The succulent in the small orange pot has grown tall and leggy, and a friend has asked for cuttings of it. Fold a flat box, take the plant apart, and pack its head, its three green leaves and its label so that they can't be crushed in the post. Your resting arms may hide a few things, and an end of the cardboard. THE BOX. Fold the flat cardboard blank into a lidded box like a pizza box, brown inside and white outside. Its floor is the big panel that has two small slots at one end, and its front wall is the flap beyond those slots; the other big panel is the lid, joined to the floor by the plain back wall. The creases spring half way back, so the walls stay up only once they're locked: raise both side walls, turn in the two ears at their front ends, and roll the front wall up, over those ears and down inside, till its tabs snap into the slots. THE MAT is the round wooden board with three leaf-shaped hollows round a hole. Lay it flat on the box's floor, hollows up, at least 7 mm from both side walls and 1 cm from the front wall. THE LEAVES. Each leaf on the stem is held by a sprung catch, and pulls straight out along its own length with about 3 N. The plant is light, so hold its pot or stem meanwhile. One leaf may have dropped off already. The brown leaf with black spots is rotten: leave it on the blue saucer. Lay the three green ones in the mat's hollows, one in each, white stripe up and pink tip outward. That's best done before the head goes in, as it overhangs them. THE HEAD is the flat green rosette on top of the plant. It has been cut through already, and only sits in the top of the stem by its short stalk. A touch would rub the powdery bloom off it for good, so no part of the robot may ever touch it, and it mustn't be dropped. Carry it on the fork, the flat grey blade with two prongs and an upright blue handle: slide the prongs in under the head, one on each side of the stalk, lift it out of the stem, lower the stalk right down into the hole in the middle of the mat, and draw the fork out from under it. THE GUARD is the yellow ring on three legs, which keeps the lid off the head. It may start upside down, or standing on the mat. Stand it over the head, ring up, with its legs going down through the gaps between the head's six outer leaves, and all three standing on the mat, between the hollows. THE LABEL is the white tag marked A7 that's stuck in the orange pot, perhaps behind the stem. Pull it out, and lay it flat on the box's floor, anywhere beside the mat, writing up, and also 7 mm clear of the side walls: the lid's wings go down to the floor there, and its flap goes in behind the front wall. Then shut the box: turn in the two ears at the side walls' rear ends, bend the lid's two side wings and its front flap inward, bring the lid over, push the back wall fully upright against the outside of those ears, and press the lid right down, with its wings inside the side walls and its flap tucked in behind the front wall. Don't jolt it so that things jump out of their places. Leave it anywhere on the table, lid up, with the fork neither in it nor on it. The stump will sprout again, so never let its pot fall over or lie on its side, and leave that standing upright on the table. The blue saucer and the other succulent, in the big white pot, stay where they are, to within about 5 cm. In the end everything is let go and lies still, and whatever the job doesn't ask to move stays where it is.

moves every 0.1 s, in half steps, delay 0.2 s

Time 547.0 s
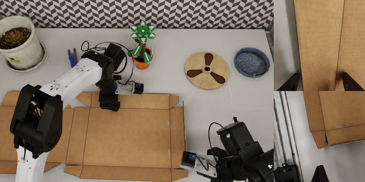C562 R539686286458591508520500598000 L475712354516599498497498400072

L501526498
L501526498
L501526498
L501526498
R498526499 L501526498
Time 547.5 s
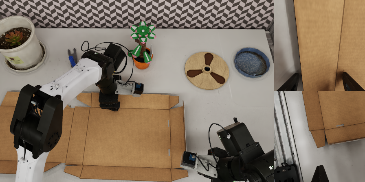C562 R540685286459591510521499598000 L475712354516599498497498400072

R496554498 L501526498
R496580498 L501526498
R494584504 L501526498
R490578513507502503500 L501526498
R487574518511502505500 L501526498
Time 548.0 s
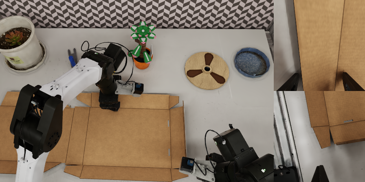C562 R540695284461592507520502598000 L475712354516599498497498400072

R471540526511502505500 L501526498
R453508531510500507500 L501526498
R441478539510502507500 L501526498
R439466542510504507500 L501526498
R442456546510506507500 L501526498
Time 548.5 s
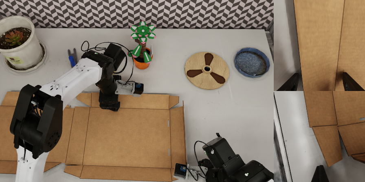C562 R537706283461592506518502598000 L475712354516599498497498400072

R444456545508508506500 L501526498
R445460543508508506500 L501526498
R442464540508508506500 L501526498
R456472533510506507500 L501526498
R470478528510506507500 L501526498
